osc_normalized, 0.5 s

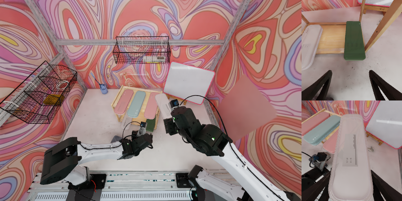R 233 -165 293, 71 21 -67, 30 -95 1, 69. L 254 -16 78, 76 -22 -62, -26 -97 2, 84. Camera -50 -59 795, 63 0 -77, -1 -100 0

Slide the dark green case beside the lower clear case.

[0.000, 0.000, 0.000, 0.000, 0.000, 0.000, 0.38, 0.014, -0.040, -0.072, 0.007, -0.011, -0.003, -0.92]
